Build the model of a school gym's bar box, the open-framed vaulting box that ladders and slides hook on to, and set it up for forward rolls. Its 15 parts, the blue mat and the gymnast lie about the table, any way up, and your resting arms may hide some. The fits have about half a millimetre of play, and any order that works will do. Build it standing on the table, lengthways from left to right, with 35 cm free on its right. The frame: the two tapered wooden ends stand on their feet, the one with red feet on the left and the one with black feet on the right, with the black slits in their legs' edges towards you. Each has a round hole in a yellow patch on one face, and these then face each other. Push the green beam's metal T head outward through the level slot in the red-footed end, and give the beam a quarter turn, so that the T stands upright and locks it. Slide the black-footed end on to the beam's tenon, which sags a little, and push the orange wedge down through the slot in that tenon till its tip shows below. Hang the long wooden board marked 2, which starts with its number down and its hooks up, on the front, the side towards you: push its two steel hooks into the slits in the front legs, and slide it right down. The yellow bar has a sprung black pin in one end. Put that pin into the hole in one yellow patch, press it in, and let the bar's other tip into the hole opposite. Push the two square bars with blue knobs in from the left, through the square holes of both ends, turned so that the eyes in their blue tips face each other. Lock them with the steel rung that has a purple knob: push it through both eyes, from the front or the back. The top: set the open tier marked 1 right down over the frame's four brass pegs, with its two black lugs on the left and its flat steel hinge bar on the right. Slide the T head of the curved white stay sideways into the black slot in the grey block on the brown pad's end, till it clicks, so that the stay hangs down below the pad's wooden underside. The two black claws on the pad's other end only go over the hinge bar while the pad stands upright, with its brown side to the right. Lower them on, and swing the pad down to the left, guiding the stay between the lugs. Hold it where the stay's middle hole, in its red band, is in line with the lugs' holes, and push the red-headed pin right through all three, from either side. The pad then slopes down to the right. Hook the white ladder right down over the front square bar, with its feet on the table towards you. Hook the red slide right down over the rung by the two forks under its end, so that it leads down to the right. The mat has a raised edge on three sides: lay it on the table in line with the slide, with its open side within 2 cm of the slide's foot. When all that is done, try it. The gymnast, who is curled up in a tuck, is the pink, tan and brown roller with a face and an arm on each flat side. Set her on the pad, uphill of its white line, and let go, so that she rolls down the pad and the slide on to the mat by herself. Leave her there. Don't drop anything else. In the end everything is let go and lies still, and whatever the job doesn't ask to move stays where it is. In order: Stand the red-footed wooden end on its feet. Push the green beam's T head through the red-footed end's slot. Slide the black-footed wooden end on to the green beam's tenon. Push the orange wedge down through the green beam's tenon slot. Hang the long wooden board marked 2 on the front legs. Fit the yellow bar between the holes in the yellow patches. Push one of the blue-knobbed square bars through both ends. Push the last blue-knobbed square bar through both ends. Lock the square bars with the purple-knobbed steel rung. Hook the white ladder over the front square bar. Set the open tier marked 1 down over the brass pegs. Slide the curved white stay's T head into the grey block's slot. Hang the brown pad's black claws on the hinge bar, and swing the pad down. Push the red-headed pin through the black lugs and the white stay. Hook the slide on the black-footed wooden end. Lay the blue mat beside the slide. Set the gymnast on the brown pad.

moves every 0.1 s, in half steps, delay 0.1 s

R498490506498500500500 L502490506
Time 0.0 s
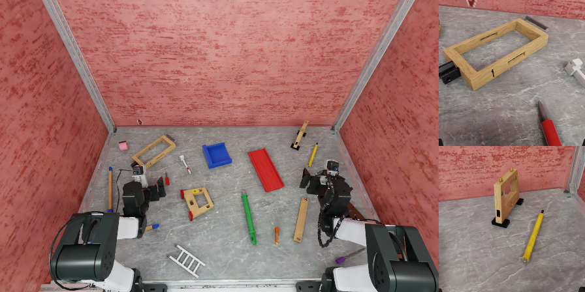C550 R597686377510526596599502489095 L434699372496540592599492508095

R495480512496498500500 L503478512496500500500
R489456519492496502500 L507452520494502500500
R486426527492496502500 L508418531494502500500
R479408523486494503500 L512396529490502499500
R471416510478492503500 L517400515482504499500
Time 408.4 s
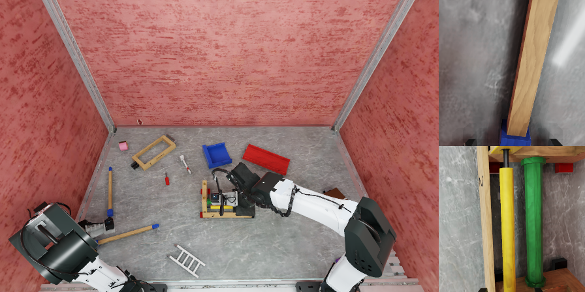C550 R517695344475593526499473596031 L391719315511599504546498411048

hold
hold
hold
L500500500500500500460
L500500500500500500460
L500500500500500500470
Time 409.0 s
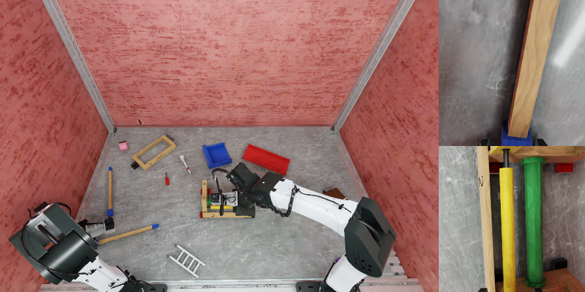C550 R517695344475593526499473596031 L391719315511599504546499411024

L500500500500500500484
L500500500500500500484
L500500498500500500484
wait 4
R502490502500504502514 L500492500
R502482502500510502514 L500484500
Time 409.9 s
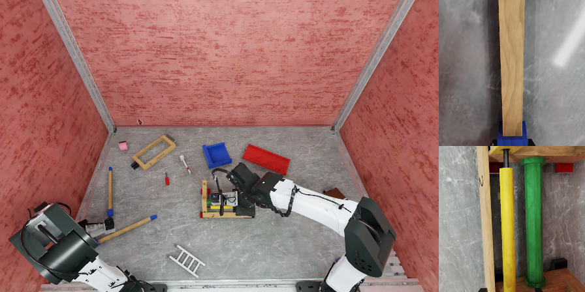C550 R517695344475593526499473596035 L391719315511599504546499411017

R506466506498522506508 L502468504
R510452509496532508500 L502452506
R513438513491542510500 L501434526502504502490
R517432513491550512500 L502422544504508504490
R521442513489550509500 L511424561504512504490
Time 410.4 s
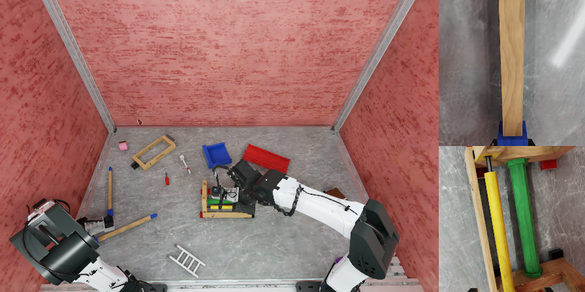C550 R518689345474592528513474596045 L391714317512599504544498410017

R526454507488548507500 L520432567504514502490
R524466505490542505500 L523442563502510500490
R522470505490540505500 L527452564502510500490
R520470505492538506500 L532460566500510498490
R518468509492538506500 L536466570500512498490
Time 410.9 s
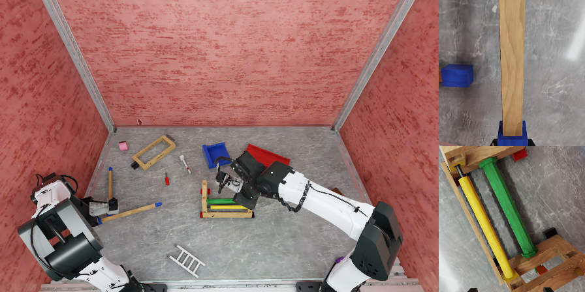C550 R521682347477593530539481590045 L395704331509599505532502405017

R517470511492540506500 L542468572500512496490
R519474511492540506500 L544470573500510498490
R520478509492540506500 L546472569500510498490
R520486509492540504500 L552476567500510498490
R517486511492540504500 L555478565500510498490
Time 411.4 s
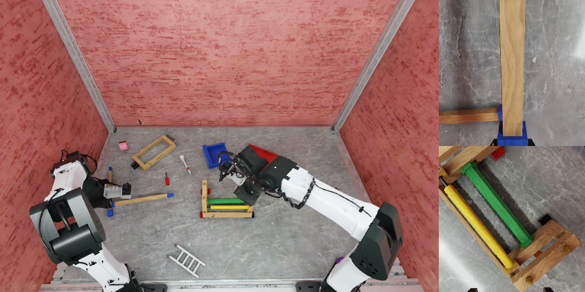C550 R523678348480593530556486581045 L403700344511599504519502402017

R515488513492538506500 L557480563500510498490
R517492515492542506500 L561484561498510498490
R517500515490544503500 L563486560498508496490
R513502513492538502500 L554488547498506498490
R513508515490542501500 L544490536500504498490
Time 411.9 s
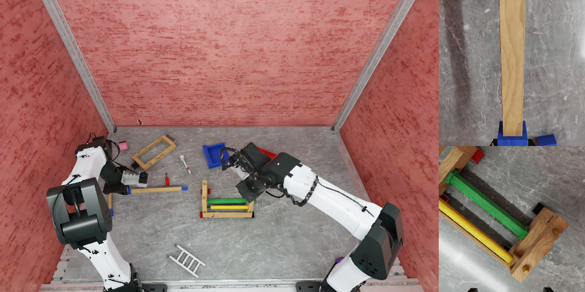C550 R526676349483593531575492565045 L417699358512599502506501400017

R515516517488548501500 L539490528500502498490
R519526521486554501500 L523490521
R519530523486556501500 L511490515
R519536521486556499500 L502488508
R519538521488554499500 L500488508
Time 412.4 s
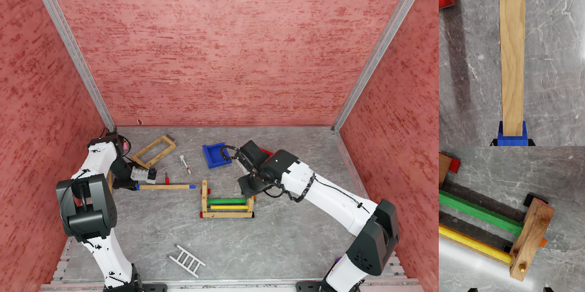C550 R528678352488595530591498542045 L422699362513599500502500400017

R515532517490542497500 L500488508
R513530515492536498500 L500488508
R511530513492530496500 L500488508
R511532513492528496500 L500488508
R513534513492526496500 L499488510
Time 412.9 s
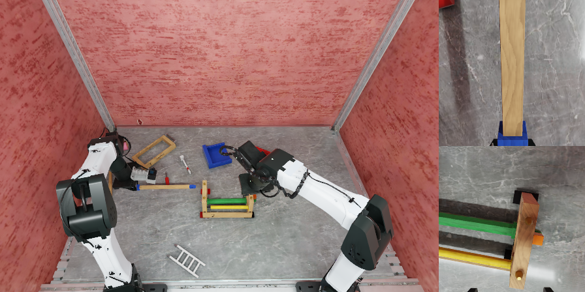C550 R530681353493596528598501520045 L422699362513599500503500400017

R511528511494520494500 L500488508
R512530509494518494500 L500490508
R512534509494518494500 L500492506
R512534509494516494500 L500492506
R512532509494512492500 L500492506
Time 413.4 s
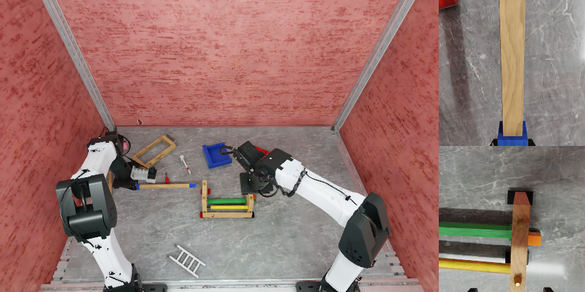C550 R531683354495596527599503510045 L422698362513599501503500400017

R510528507496508492500 L500494506
R508526506496506492500 L500494506
R508524506496504492500 L500494504
R506524506496504492500 L500496504
R508524506496502492500 L500496504
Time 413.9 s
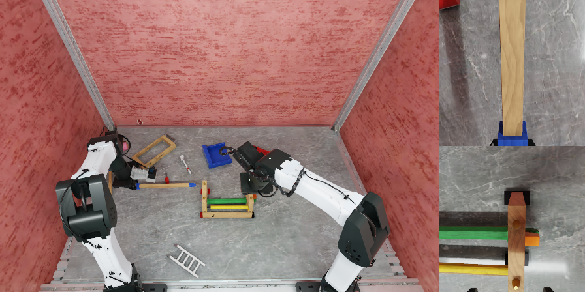C550 R531684354496596527600503506045 L422698362513599501504501400017

R508524506496502492500 L500496504
R506524506496502492500 L500496504
R506524504496502492500 L500496504
R506524504496502492500 L500496504
R506524504496502492500
R508524504496502492500
R508524504496502492500
R506520504496502494500
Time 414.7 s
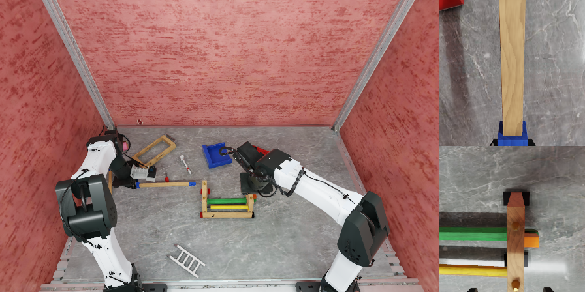C550 R531685354497596527600502506045 L422697363513599502504501400017

R506516504496502494500
R504516504496502494500
R506516504496502494500
R506512504
R506510504
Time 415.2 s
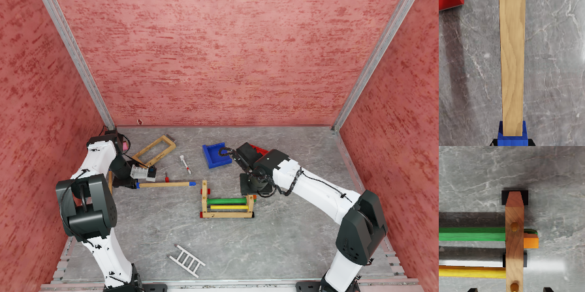C550 R531686354497597526600501506045 L422697363513599501504501400017

R506510504
R506510504
R504510504
R504510504
R504510504
R506510504
R506516506 L504504500
R504518508 L508506500
R504518508 L508508500
R504520508 L510510501
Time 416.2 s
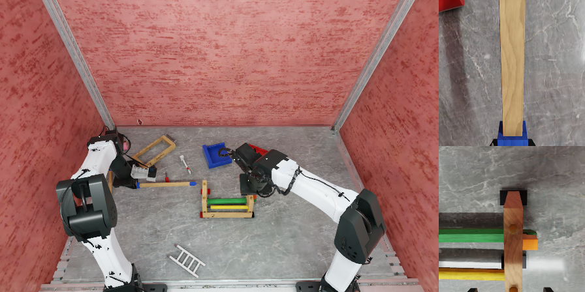C550 R532687355498597525600500506045 L423697363513599501504501400017

R504524508 L510512501498500502490
R506526508 L510514501
R506528508 L510516499
R504528508 L508516498
R504526508 L506516498
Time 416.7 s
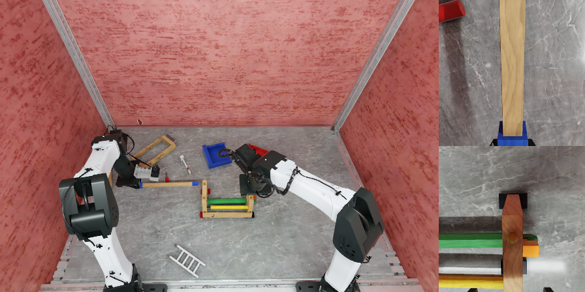C550 R532690356499597525600500505045 L425698364513599501504500400017

R504526508 L502516496
R504528508 L500514496
R504526506 L498514494
R504526506 L498514494
R504528508 L498514494
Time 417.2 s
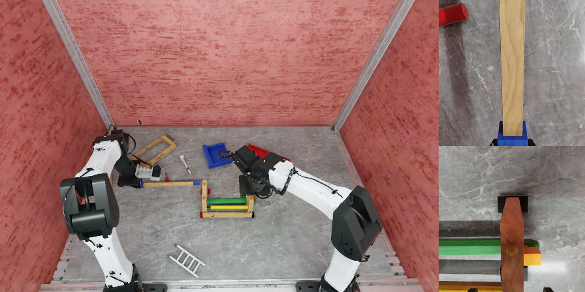C550 R532693357499597525600500504045 L426698364513599501504501400017

R504526508 L498514494
R504528506 L498514494
R504528506 L498510494
R504526506 L498508496
R504522506 L498506496
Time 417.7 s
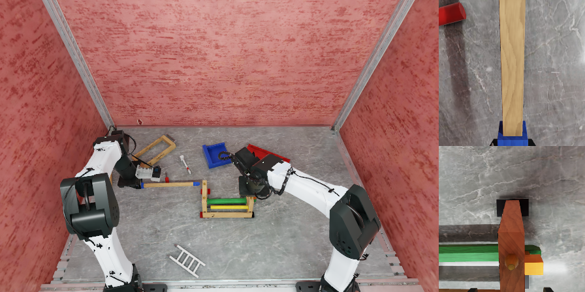C550 R532696358499597525600500504045 L426699364513599501504500400017

R504516504 L498506496
R504514502 L498506496
R504512500 L498506496
R504512500 L498506496
R504512500 L498506496
R504512500 L498504496
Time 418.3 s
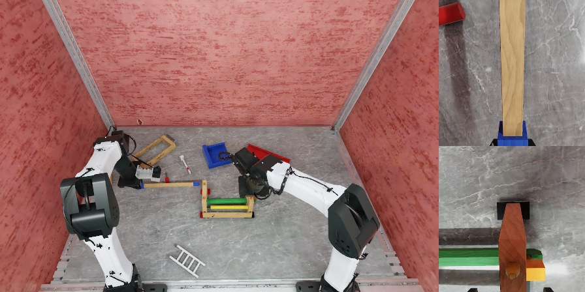C550 R531696358498597526600501504045 L426700364513599501504500400017

R504512500 L498502498
R504512500
R506512500
R504512500
R504506500
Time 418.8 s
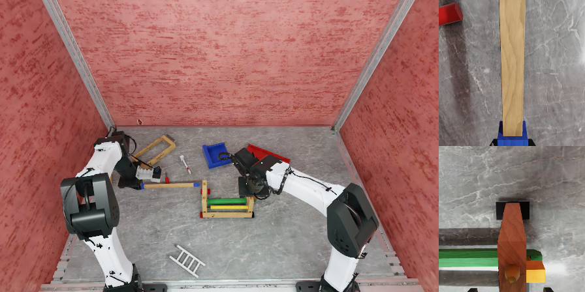C550 R532697358499597525600500504045 L426700364513599500504500400017

R504504498
R504504498
R502504498
hold
hold
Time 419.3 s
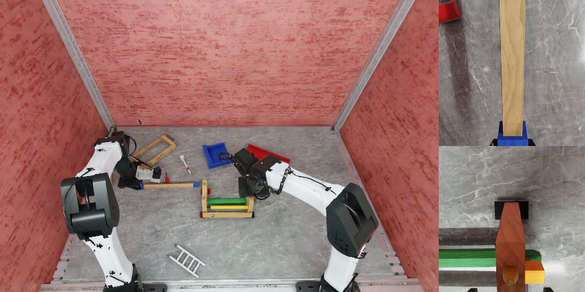C550 R532698358499597525600499505045 L426700363512599500504500400017

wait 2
R502502500500500498460
R502502500500500498460
R502502500500500500475
R500502500500500500485
R500502500500500500485
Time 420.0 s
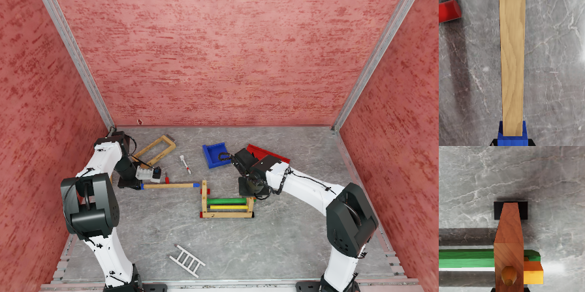C550 R532698358500597525600499505016 L426700363512599500504500400017

R500502500500500500485
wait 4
L500500506
L501500510
L507500510
L511500511
L511500511
L512500509
L510500509
L508500508
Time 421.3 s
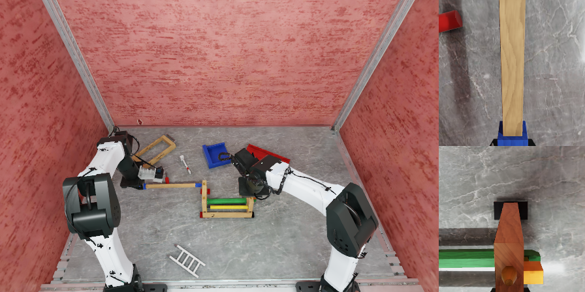C550 R532698358500597525600499505016 L428700364512599500504499400017

L506500508
L502500508
L500500508
L500500508
L500500508
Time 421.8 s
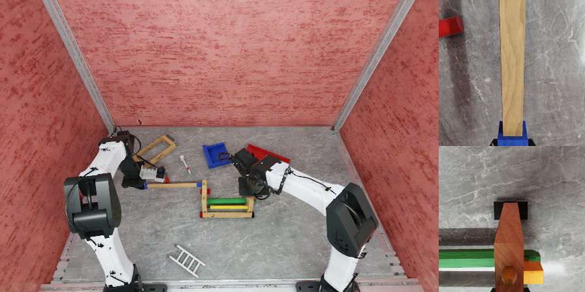C550 R532698358500597525600499505016 L429700364512599500504500400017

L500500508
L500500506
L500500506
L500500506
L500500506
L498500506
L498500506
L498500504
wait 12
L504500500
L506500500
L508500500
L512500501
L516500501
L520500501
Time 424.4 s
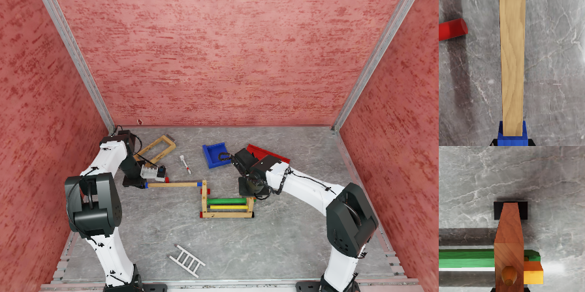C550 R532698358500597525600499505016 L430700365512599500504500400017

L516500501
L518500501
L524500501
L524500501
L500500500500500500490
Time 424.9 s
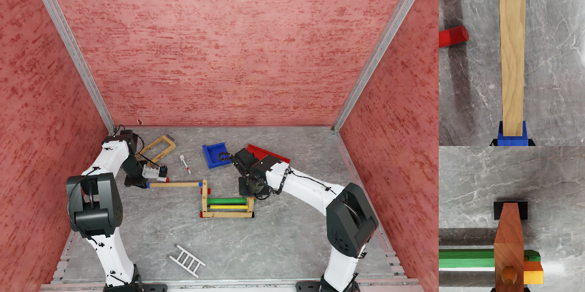C550 R532698358500597525600499504016 L432700365512599500503500400017

L500500500
L494500498
L496500498
L496500498
L498500498
L500500500
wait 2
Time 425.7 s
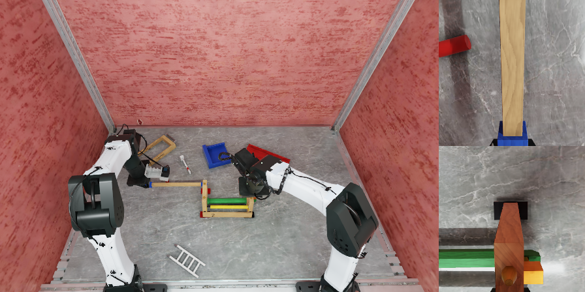C550 R532698358500597525600499504016 L433700366512599500503500400017

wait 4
L506500500
L512500501
L514500501
L516500501
L520500501
L518500501
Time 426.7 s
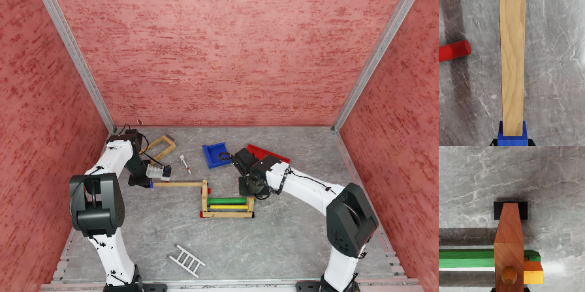C550 R532698358500597525600499504016 L435700366512599500502500400017

L518500501
L518500501
L516500501
L518498501504498500490
L518498499
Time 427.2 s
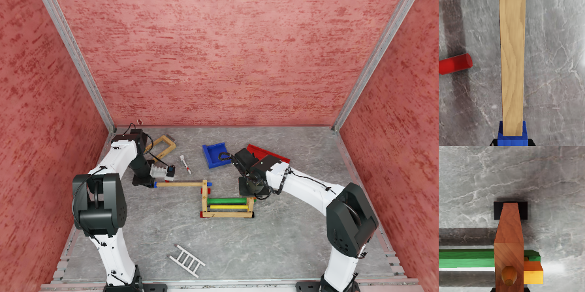C550 R532698358500597525600499504016 L438700366512599500502499400017

L516498499
L518498497
L518498495
L516498495
L516498495
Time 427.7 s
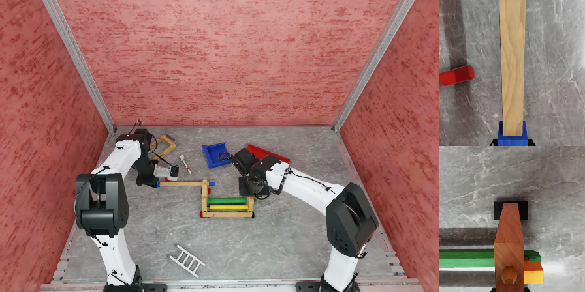C550 R532698358500597525600499504016 L442700366512599500502499400017

L518498495
L516498495
L518500495
L518498495
L516500493
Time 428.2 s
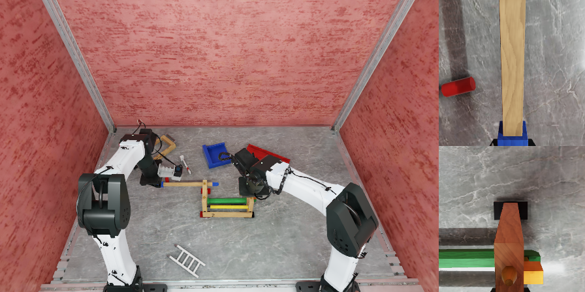C550 R532698358500597525600499504016 L445700366512599500502499400017

L516500493
L516500493
L516498493
L518498493
L518498493
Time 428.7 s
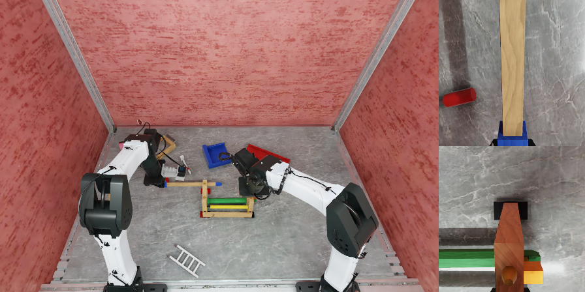C550 R532698358500597525600499504016 L448700366512599500502499400017

L514498493
L514498493
L516498493
L514498495
L516500495
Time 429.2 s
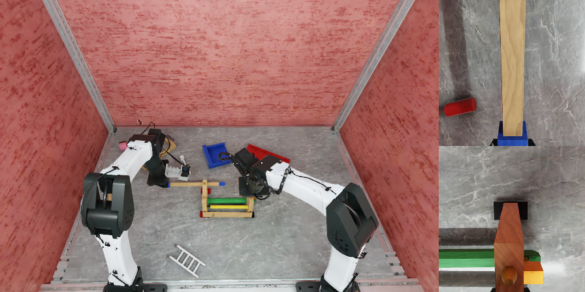C550 R532698358500597525600499504016 L451700366512599500502500400017

L516498495
L514498495
L516498495
L518498495
L518498495
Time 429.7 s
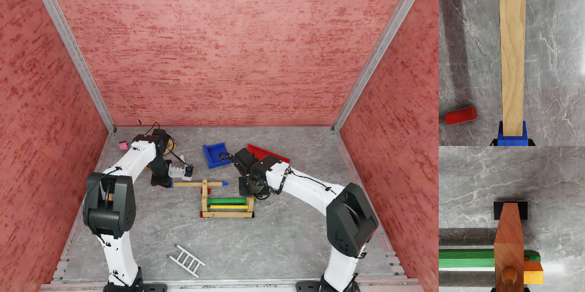C550 R532698358500597525600499504016 L454700366512599500503500400017

L518498495
L516500497
L514498497
L516498497
L518498497
